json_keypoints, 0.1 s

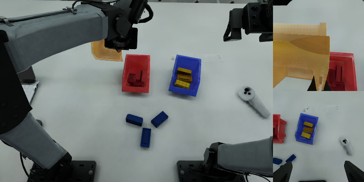R 273 -282 318, 47 -3 -88, -3 -100 2, 92. L 403 58 205, 70 10 -70, 4 -99 -10, 7. Camera -77 1 567, 58 0 -81, 0 -100 0
{"right": {"points": [217.0, -278.1, 423.9, 274.9, -225.5, 317.0, 271.7, -337.6, 318.9]}, "left": {"points": [318.7, 45.4, 289.6, 403.8, 44.3, 204.0, 402.7, 70.8, 206.7]}}

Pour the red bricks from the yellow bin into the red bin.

{"right": {"points": [217.0, -278.1, 424.0, 274.9, -225.4, 317.1, 271.8, -337.6, 319.1]}, "left": {"points": [336.8, 66.2, 306.0, 404.8, 63.0, 206.6, 404.7, 82.9, 208.0]}}
